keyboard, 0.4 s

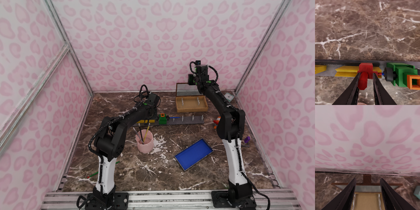R 237 676 793, -3 49 87, 100 0 3, 56. L -63 802 573, -5 87 49, 100 2 6, 29. Camera 883, -1 77 63, 100 1 0

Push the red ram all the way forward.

L> a29 f6 s2 x1
